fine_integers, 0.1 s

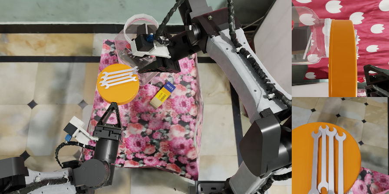R 325 -17 310, -12 82 -55, 97 21 10, 37. L 222 55 258, 99 -14 2, -2 -1 100, 19. Camera 32 -37 919, 32 1 -95, 0 -100 -1
32515,-1673,31007,-13942,-18220,-8567,3659,22194,5454,25763,12656,10840,11293,1929

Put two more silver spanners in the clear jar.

32640,-1010,29847,-13584,-17909,-7993,3728,22188,5477,25741,12647,10842,11288,0
